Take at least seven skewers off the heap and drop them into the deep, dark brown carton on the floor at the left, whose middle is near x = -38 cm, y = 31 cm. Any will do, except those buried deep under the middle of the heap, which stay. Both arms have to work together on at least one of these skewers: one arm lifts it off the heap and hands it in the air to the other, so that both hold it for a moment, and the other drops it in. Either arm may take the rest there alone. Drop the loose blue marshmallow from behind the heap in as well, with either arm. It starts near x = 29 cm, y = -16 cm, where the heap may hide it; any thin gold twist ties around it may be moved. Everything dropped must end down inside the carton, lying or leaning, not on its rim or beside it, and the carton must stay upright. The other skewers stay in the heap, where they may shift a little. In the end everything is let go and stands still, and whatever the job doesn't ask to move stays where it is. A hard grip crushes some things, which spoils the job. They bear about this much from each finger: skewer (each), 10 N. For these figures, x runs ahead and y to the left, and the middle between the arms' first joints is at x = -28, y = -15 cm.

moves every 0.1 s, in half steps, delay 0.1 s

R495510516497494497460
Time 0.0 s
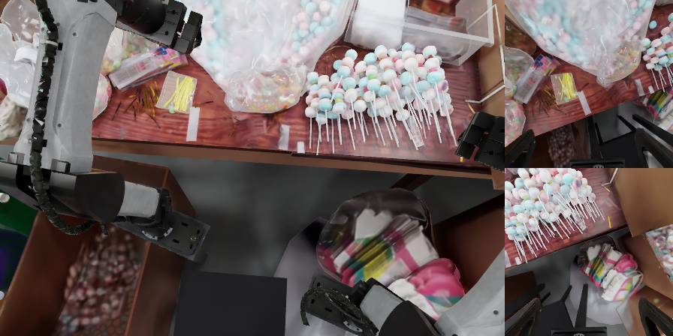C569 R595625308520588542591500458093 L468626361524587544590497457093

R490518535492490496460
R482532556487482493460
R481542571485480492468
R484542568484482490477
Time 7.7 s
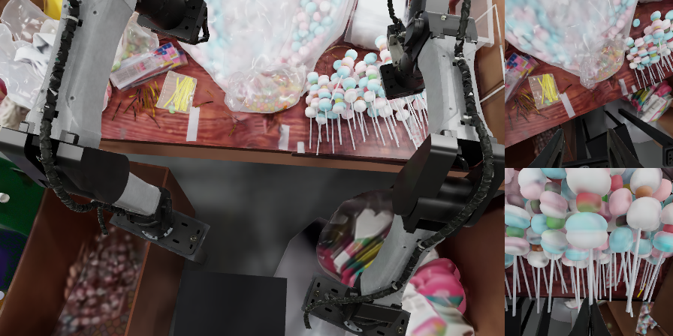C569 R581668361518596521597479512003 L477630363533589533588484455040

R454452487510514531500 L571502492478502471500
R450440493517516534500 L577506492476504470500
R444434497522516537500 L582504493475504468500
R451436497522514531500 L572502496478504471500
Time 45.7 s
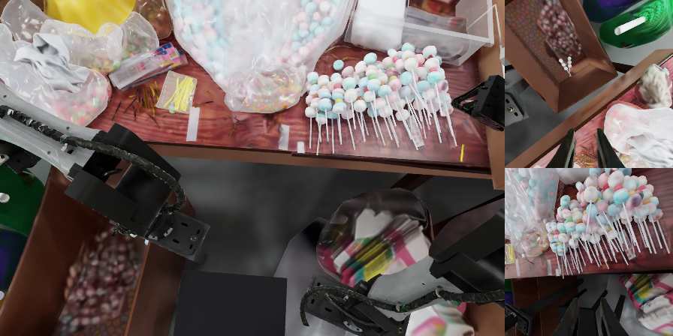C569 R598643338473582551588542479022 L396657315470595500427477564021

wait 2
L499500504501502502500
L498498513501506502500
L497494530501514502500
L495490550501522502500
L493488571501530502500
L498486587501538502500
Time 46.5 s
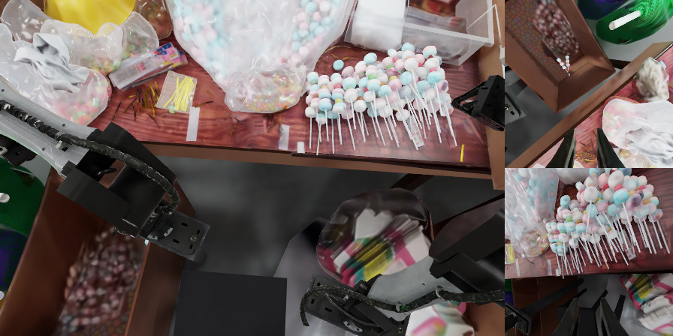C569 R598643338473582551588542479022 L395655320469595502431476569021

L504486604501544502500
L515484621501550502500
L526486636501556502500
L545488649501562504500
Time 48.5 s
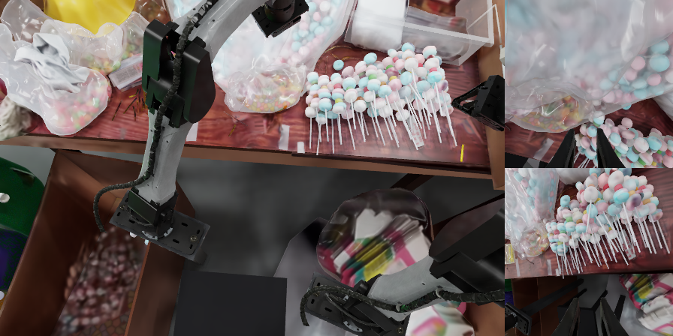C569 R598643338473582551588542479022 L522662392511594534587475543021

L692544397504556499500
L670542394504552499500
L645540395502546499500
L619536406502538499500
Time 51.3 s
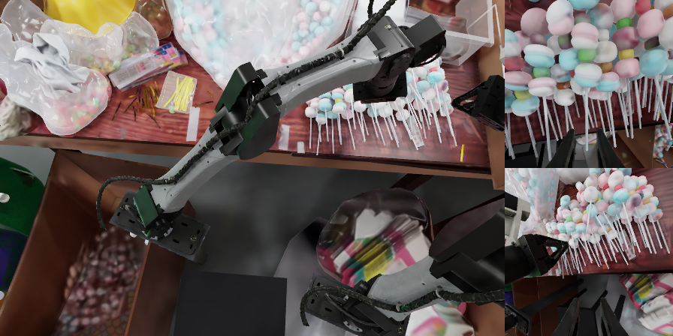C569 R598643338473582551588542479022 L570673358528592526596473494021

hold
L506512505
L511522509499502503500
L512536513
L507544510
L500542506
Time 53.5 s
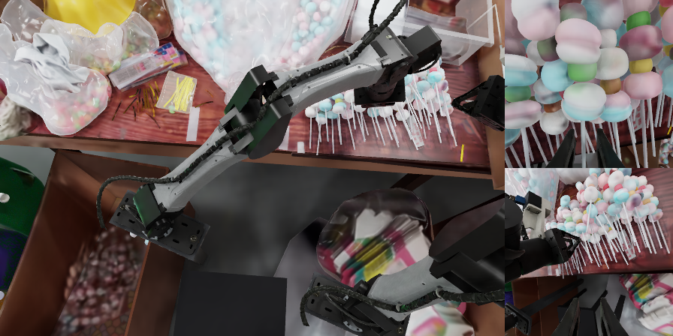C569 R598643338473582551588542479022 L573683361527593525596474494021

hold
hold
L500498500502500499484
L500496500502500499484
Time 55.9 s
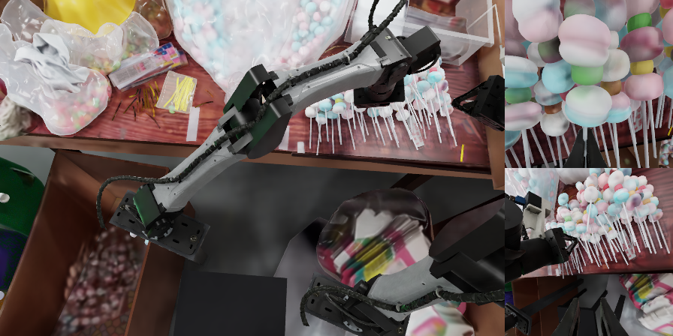C569 R598643338473582551588542479022 L573683361527593526596473493003

L498504501
L498504501
L498504501
L500504500
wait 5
L500494500
L500484500
L490464495499500498500
L477454486499500498500
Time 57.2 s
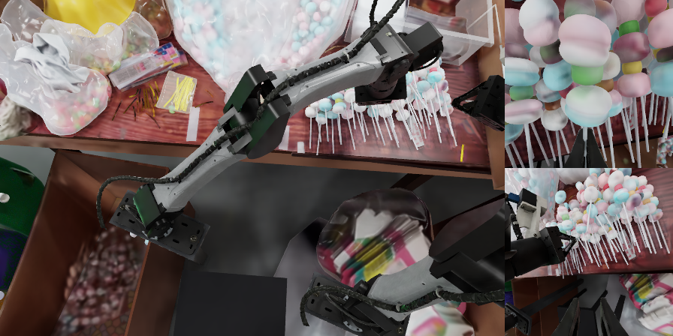C569 R598643338473582551588542479022 L573679361529592527596472493003

L454454475501500497500
L444440468504500492500
L464446478505500488500
L495458497506500486500
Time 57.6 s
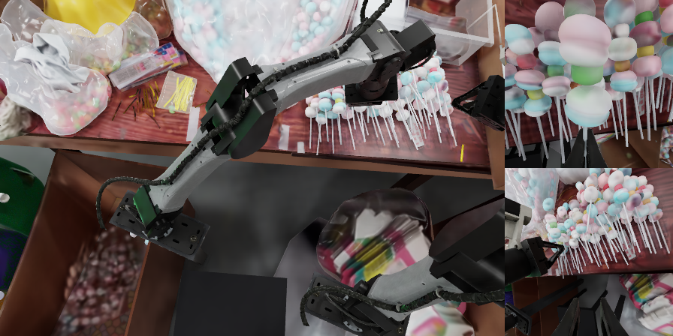C569 R598643338473582551588542479022 L565674357527593526596474494003

L513486507505500488500
L509514503
L506518500
L504512501
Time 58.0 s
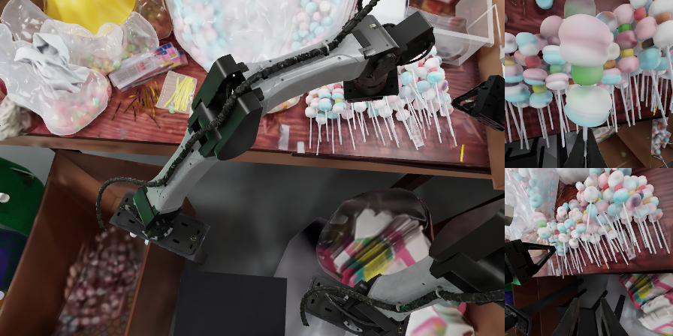C569 R598643338473582551588542479022 L565669357532590529595469493003

L504510499
L501508497
L501504497
hold
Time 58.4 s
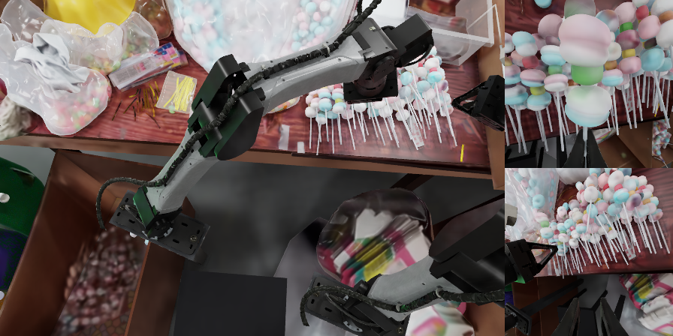C569 R598643338473582551588542479022 L565670357532590529595469493003

hold
hold
L497498503
L483494518500494500500
L462490539498488501500
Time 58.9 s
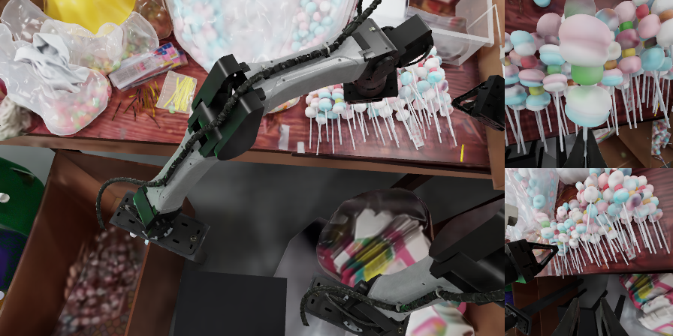C569 R598643338473582551588542479022 L566671357532590528595469493003

L435484565498478501500
L405474591498468501500
L376464604500460500500
L352458608500456500500
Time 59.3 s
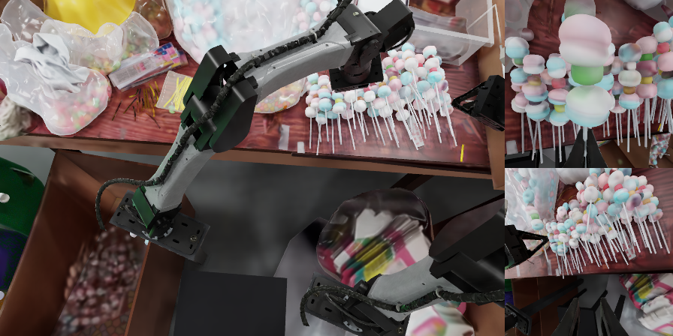C569 R598643338473582551588542479022 L556670367528591531595469504003

L326458606498450501500
L304458602496444501500
L282462592494440502500
L265466572494436502500
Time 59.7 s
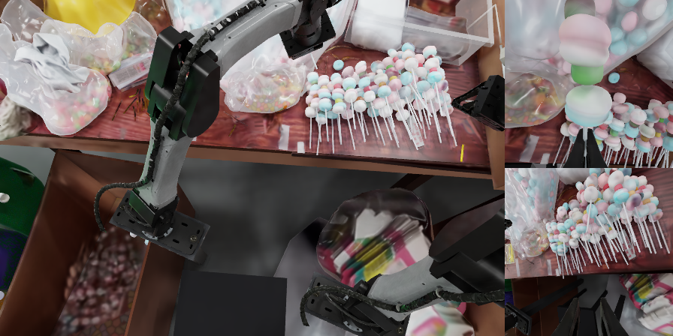C569 R598643338473582551588542479022 L529664387520591537590468530003

L249470550492432502500
L243470523492430502500
L238470499492426502500
L239474470492424501500
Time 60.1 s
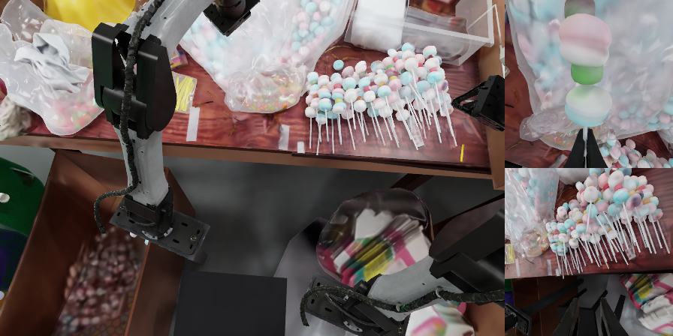C569 R598643338473582551588542479022 L488659397505592540572469562003

L245480442492424501500
L255484416492422501500
L273488392492422501500
L295492370491422499500
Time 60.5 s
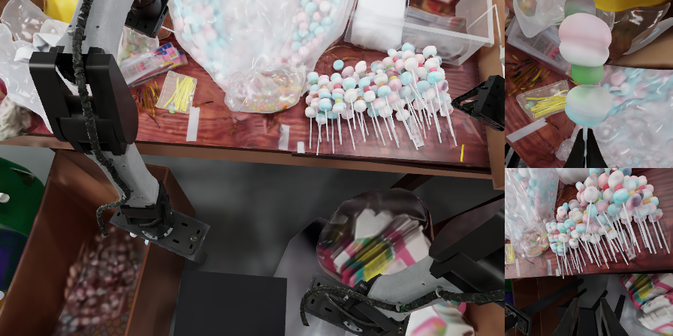C569 R598643338473582551588542479022 L445655390489592537538469587003

L317496352491424499500
L342500340491424497500
L367506332491426497500
L394510330491428497500
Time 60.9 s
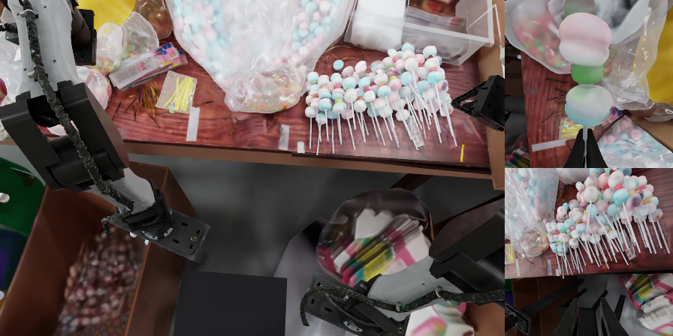C569 R598643338473582551588542479022 L414653369476593529497470595003

L420512332490432495500
L441514340490436495500
L459514349490440495500
L476518359490444495500
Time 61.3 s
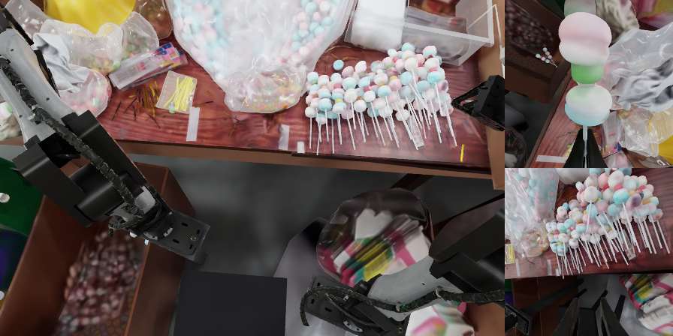C569 R598643338473582551588542479022 L399654344469593517461471587003

L489518371492448494500
L500518387492454494500
L505516404492460494500
L509514424491468492500
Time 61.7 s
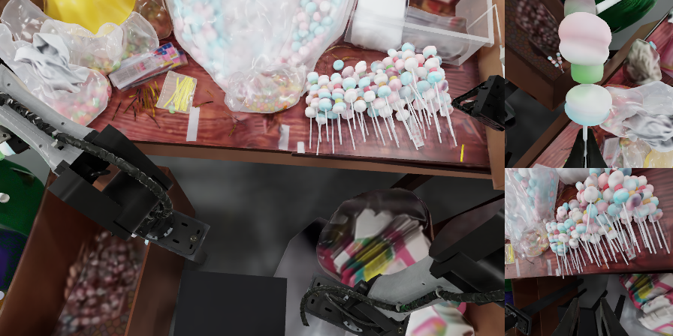C569 R598643338473582551588542479022 L395656325467594508438472573003

L510514440493476492500
L511512457494484494500
L512510471494490494500
L511506482494494494500
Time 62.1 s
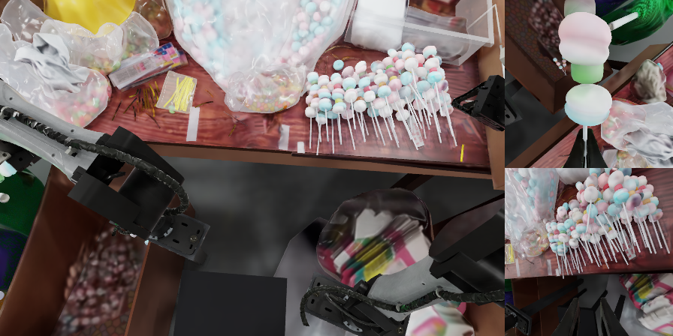C569 R598643338473582551588542479022 L395657317467594504430473566003

L510506486494496494500
L508506487494496494500
L508506487494496495500
L508506487494496495500
L507504487494496495500
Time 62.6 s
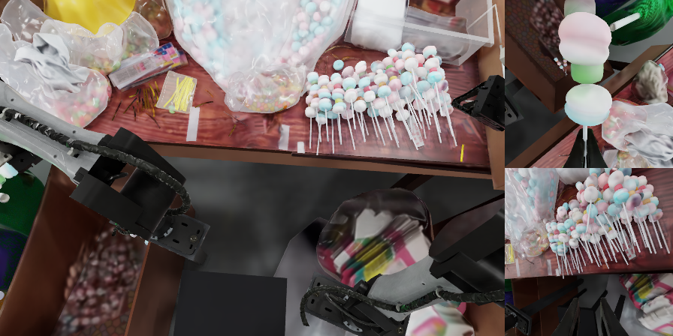C569 R598643338473582551588542479022 L396657317467594503429473565003

L505504490494498495500
L502504493
hold
hold
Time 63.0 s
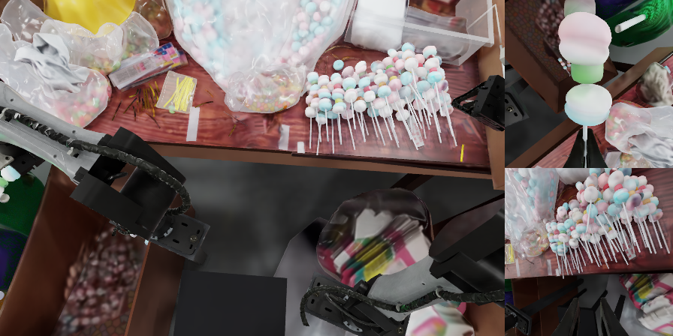C569 R598643338473582551588542479022 L397658315469595501428476565003

hold
hold
hold
L498498501501500502519
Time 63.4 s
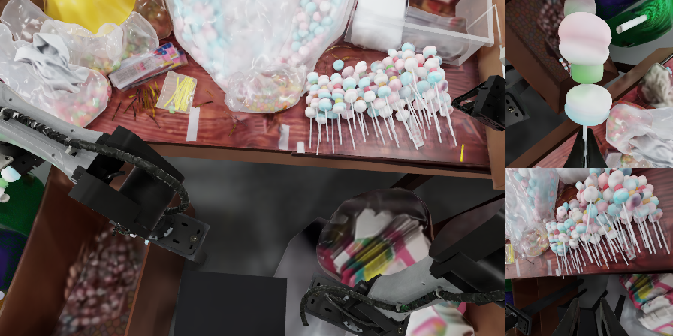C569 R598643338473582551588542479022 L397658315470595500427477565003

L498498501501500502519
L499498503501500502511
hold
hold
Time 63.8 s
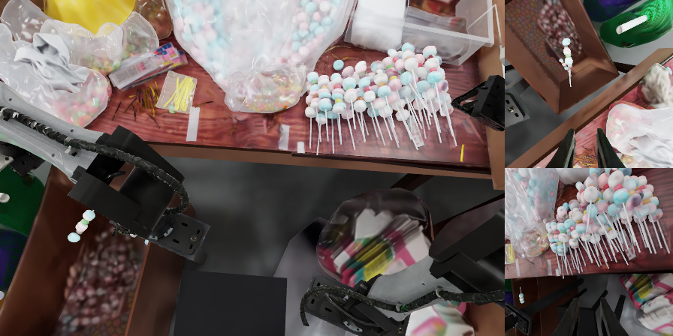C569 R598643338473582551588542479022 L397658315470595500427477565022

hold
hold
hold
hold
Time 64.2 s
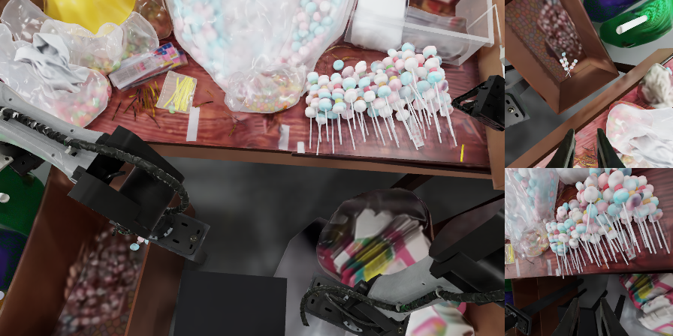C569 R598643338473582551588542479022 L397658315470595500427477565022

hold
L499498503
L500496513500506500500
L498492528500512500500
L498488547500522500500
L496484566499530498500
